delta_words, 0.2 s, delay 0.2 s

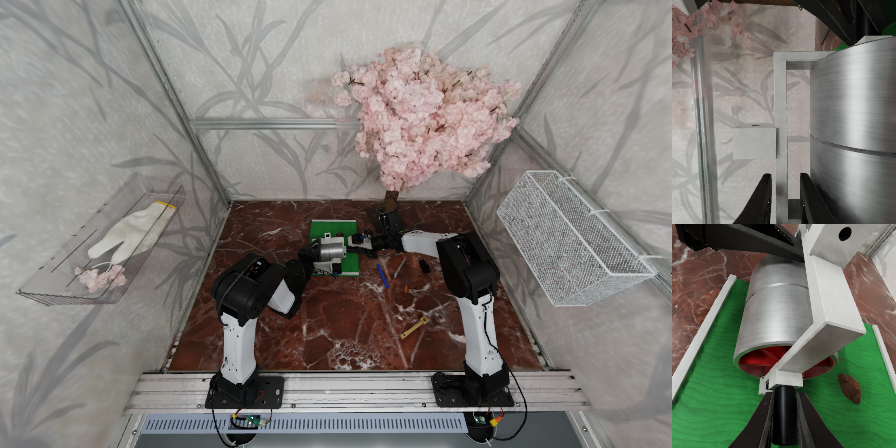R 53 741 494, -86 50 10, -8 -33 94, 16. L -67 685 478, 34 5 94, -1 100 -5, 23. Camera 797, 0 77 64, 100 0 0

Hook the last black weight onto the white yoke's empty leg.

R right 0 tipaway 0 close 16 L right 3 up 4 away 5 tipaway 2 cw 1 tipright 1 open 1
